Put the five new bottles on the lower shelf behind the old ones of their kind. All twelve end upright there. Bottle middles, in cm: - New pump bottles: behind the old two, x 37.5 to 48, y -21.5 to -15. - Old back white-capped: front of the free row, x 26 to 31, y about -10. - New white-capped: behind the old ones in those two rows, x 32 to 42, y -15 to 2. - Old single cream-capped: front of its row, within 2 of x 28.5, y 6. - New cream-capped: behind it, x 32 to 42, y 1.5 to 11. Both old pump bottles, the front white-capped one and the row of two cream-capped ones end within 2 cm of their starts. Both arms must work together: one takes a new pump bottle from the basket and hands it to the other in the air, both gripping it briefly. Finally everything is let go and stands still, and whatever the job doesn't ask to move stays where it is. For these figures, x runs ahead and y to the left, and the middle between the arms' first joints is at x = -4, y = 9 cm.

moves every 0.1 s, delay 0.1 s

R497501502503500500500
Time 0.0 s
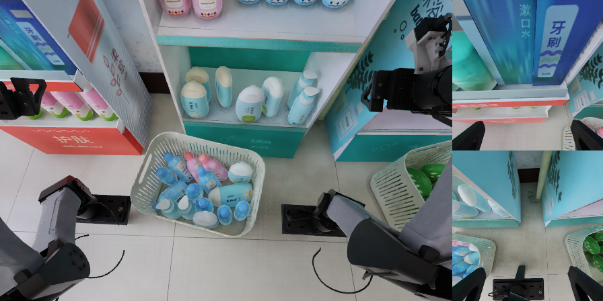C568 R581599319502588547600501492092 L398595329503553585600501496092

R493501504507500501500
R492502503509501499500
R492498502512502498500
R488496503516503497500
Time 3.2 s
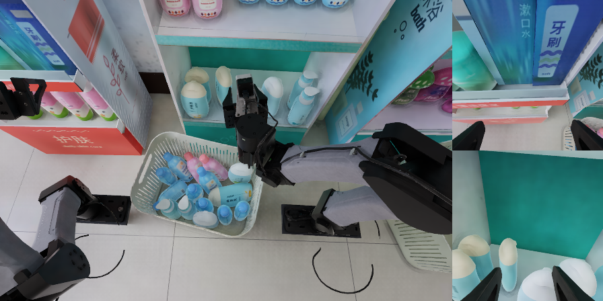C568 R511625349492507599599491508057 L398595329503553585600501496092

R476482517512496504500
R482481515510496505500
R485481513509496505500
R486484512507497504500
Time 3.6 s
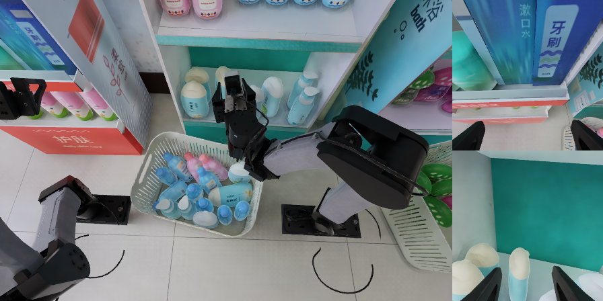C568 R505626354489500599599491511057 L398595329503553585600501496092

R487488510506497503500
R488489509505497502500
R491489507505498502500
R493491508504498501500
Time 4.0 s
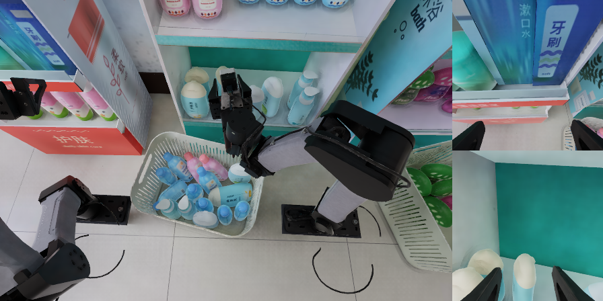C568 R502626356487498599599491512057 L398595329503553585600501496092

R494493509503499501500
R494494510
R494493508503499501500
R495492506503499501500
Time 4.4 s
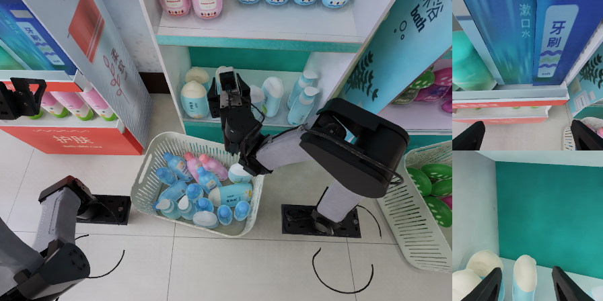C568 R501626357487498599599491512057 L398595329503553585600501496092

R495490504503499501500
R496490504503499501500
R496490504503499502500
R496490504503499502500
R496491504503499502500
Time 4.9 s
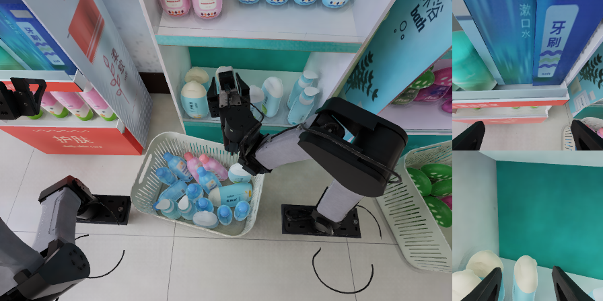C568 R501626358487497599599491513057 L398595329503553585600501496092

R497495502
R499499501
hold
hold
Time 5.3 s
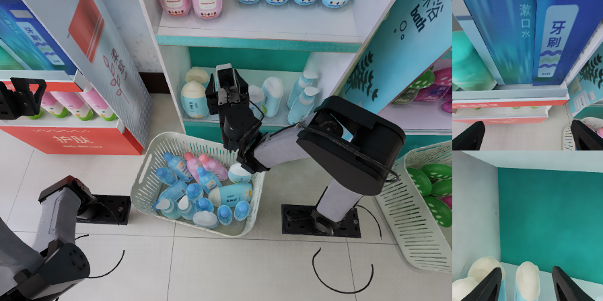C568 R500624359486495599599492513057 L398595329503553585600501496092

hold
hold
hold
R495502506500498498495
R490504512500496498495
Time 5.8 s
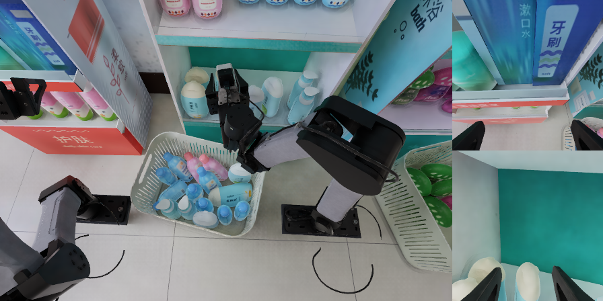C568 R500624359486494599599492513056 L398595329503553585600501496092

R485508521497494497500
R482512525494491497500
R485509526492490498500
R487508526490489498500
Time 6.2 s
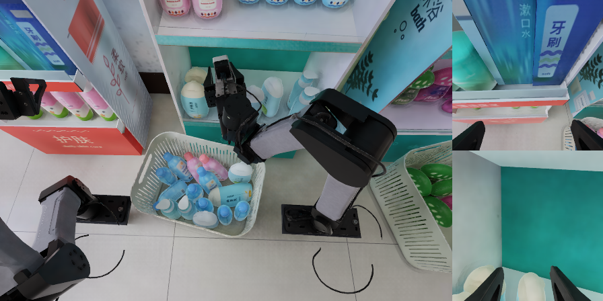C568 R497624366482495598598490517052 L398595329503553585600501496092

R491504522489488499500
R494498520489488500500
R496501516487489501500
R498500513486489501500
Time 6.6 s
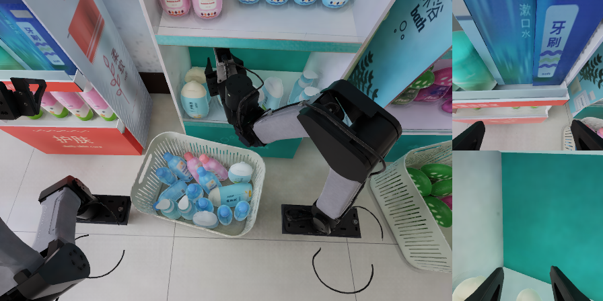C568 R497626375474503597596490526052 L398595329503553585600501496092

R498503508484490501500
R499509506482491500500
R499512502481493499500
R500514499481494499500
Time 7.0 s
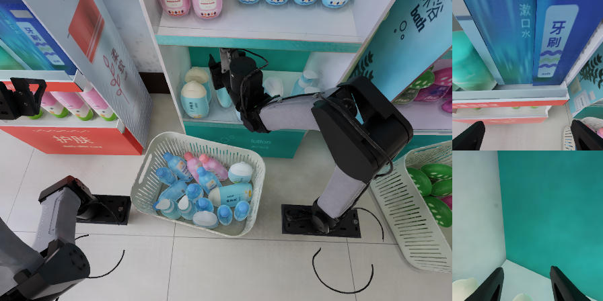C568 R497629380467517593593493535052 L398595329503553585600501496092

R500516496482495499500
R500518495483496498500
R500518495484498498500
R500518495486499498500
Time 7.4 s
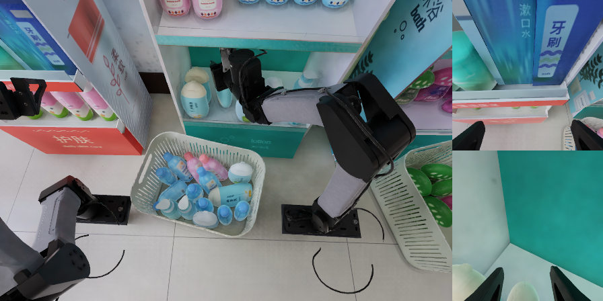C568 R497637381463534586591496541052 L398595329503553585600501496092

R501519495488500498500
R502517496490500499500
R502517496490501498500
R502516497489501498500
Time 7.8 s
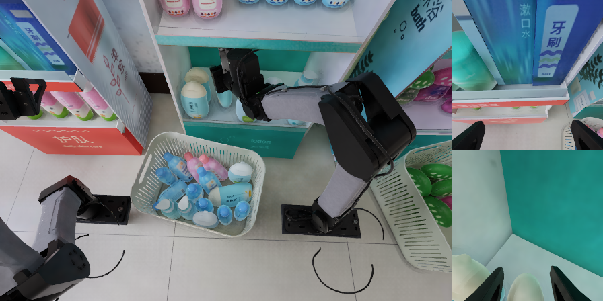C568 R497640380462541583590497542052 L398595329503553585600501496092

R501515497490501498500
R502515496490500498500
R503517495490500497500
R503515496491501497500
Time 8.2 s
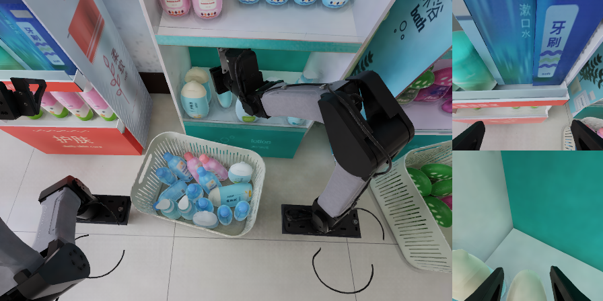C568 R497643379462546580590498544052 L398595329503553585600501496092

R500510498493501498500
R498506500495500499500
R499504499496500500500
R500505498496501500500
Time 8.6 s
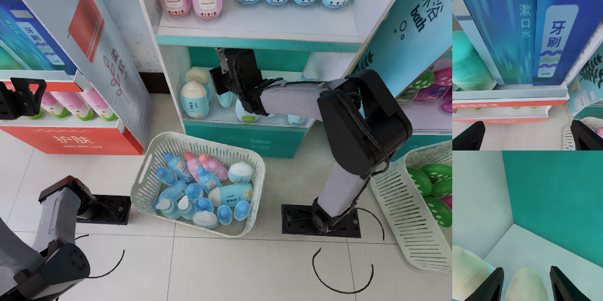C568 R496644379462550578589498545052 L398595329503553585600501496092

R502505498496501500500
R502505498496501500500
R502505498497501500500
R502504499497502500500
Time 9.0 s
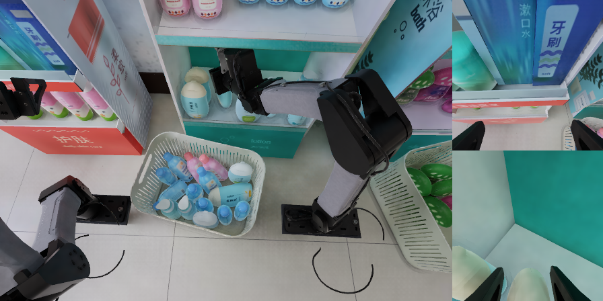C568 R496644379462550578589498545052 L398595329503553585600501496092

R501504499497502500500
R501503499
hold
hold
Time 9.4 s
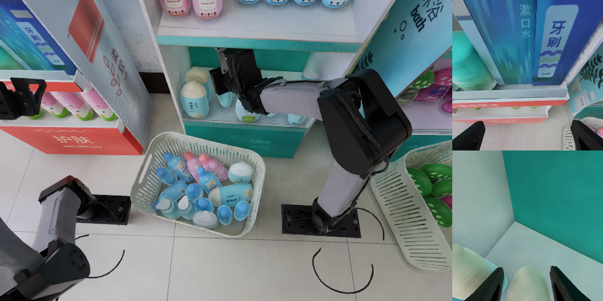C568 R496645379462552577590500544052 L398595329503553585600501496092

hold
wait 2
R499499502501499499500
R498499504500498499500
R498499504500498499460
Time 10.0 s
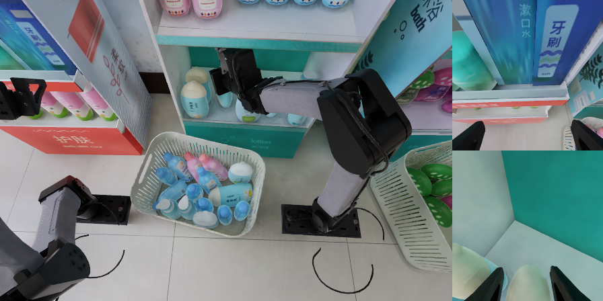C568 R496646379462552576590500544052 L398595329503553585600501496092

R499500502500498500460
R501501500500498499460
R501501500501499499460
R501501500501499499460
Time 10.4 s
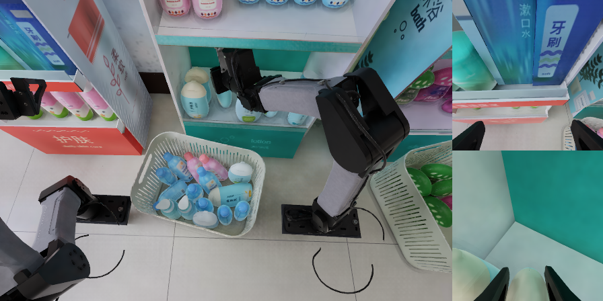C568 R496645380462553576590500544040 L398595329503553585600501496092

R504481505508500502490
R507461509515502504490
R508457511518503505490
R507453511521503507490
R506455512522504507490
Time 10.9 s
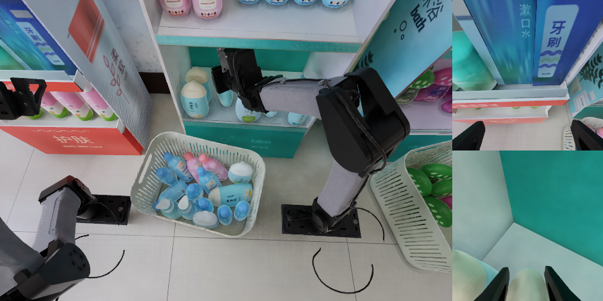C568 R497645380462551577590499544040 L398595329503553585600501496092

R506457514523505507490
R504459514524506508490
R501461515525507508490
R503459515528510508490
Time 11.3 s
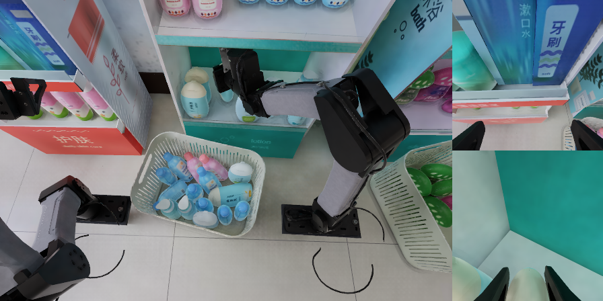C568 R498643382463542583591496542040 L398595329503553585600501496092

R505457513530513508490
R508452508530518506490
R508446504529521505490
R505449498521519505490
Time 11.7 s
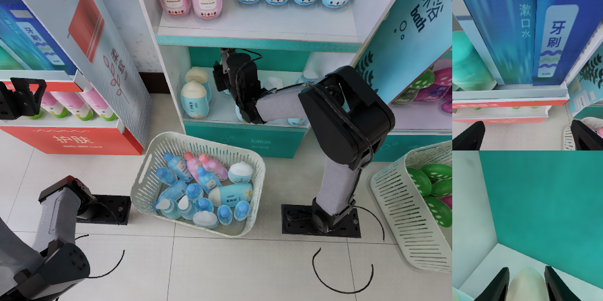C568 R499641386473529592594489531040 L398595329503553585600501496092

R505456494514516505490
R506463496510512505490
R506464499510509506490
R505465501509506507490
